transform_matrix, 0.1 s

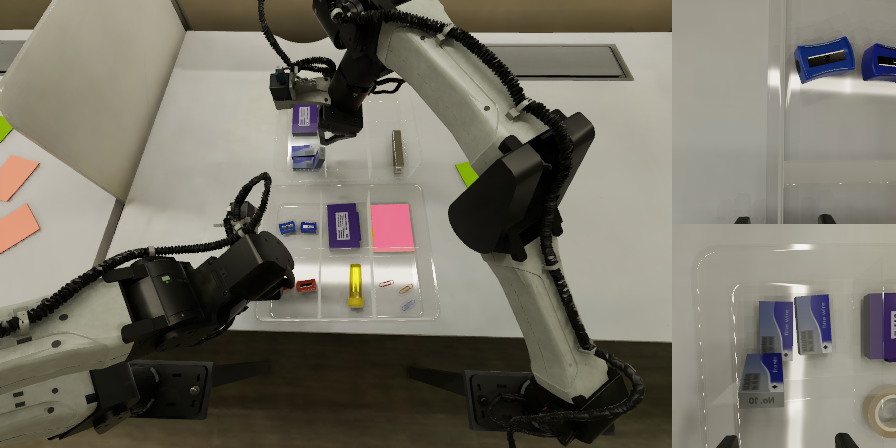R 436 32 118, 8 38 -92, 99 4 10, 43. L 197 130 43, 50 -9 -86, 5 -99 13, 30. Camera 58 -4 544, 40 2 -91, 3 -100 -1
right matrix: -0.072 0.995 0.075 0.436 0.924 0.038 0.380 0.032 0.375 0.097 -0.922 0.118; gripper: 0.043
left matrix: 0.866 0.049 0.498 0.197 0.108 -0.990 -0.089 0.130 0.489 0.130 -0.863 0.043; gripper: 0.030

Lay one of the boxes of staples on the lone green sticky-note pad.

right matrix: -0.094 0.994 0.059 0.430 0.944 0.070 0.322 0.032 0.316 0.086 -0.945 0.105
left matrix: 0.866 0.049 0.498 0.197 0.107 -0.990 -0.088 0.130 0.489 0.130 -0.863 0.043
